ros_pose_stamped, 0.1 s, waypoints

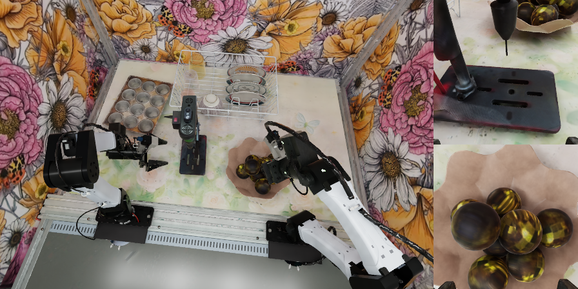R 184 -192 177, 40 27 -87, 54 -84 -1, 72. L 229 198 82, 22 -93 -31, -97 -23 -2, 83. Camera -133 -23 895, 46 3 -89, 10 -99 2
right_pose: {position: {x: 0.1836, y: -0.1916, z: 0.1768}, orientation: {x: -0.929, y: -0.273, z: -0.240, w: 0.074}}
right_gripper: {position: 0.0716}
left_pose: {position: {x: 0.2294, y: 0.1984, z: 0.0817}, orientation: {x: 0.629, y: -0.508, z: 0.465, w: 0.360}}
left_gripper: {position: 0.0832}

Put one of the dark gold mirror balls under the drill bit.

right_pose: {position: {x: 0.1779, y: -0.1912, z: 0.1826}, orientation: {x: -0.931, y: -0.272, z: -0.233, w: 0.070}}
right_gripper: {position: 0.0710}
left_pose: {position: {x: 0.2268, y: 0.1979, z: 0.0828}, orientation: {x: 0.635, y: -0.496, z: 0.462, w: 0.371}}
left_gripper: {position: 0.0828}
